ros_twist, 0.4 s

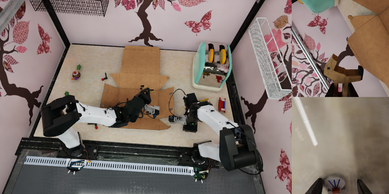R 159 -261 14, 2 1 -100, 99 -11 2, 48. L 284 -28 169, 91 -35 -21, 1 54 -84, 17. Camera -184 -35 915, 50 1 -87, 6 -100 2

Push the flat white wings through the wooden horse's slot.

right_twist: {linear: {x: 0.004, y: 0.004, z: 0.031}, angular: {x: 0.01, y: -0.03, z: 0.00}}
right_gripper: {position: 0.048}
left_twist: {linear: {x: 0.000, y: 0.000, z: 0.000}, angular: {x: 0.00, y: 0.00, z: 0.00}}
left_gripper: {position: 0.009}
